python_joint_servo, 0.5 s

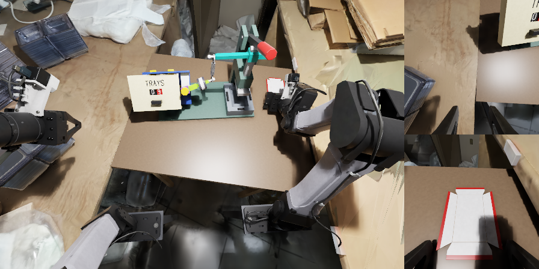R joints -17 115 43 42 -8 -6, 456 -341 14, 86 -12 -50, -14 -99 0, 91. L joints 32 65 71 -70 20 36, 241 317 226, 52 -7 -85, -14 -99 0, 38. Camera 32 10 599, 41 -4 -91, -6 -100 1
right.servo_j([-0.291, 2.005, 0.743, 0.738, -0.134, -0.096])
right.gripper.move(0.091)
left.servo_j([0.555, 1.142, 1.247, -1.224, 0.354, 0.621])
left.gripper.move(0.038)

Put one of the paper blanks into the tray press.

right.servo_j([-0.290, 2.029, 0.755, 0.750, -0.135, -0.096])
right.gripper.move(0.092)
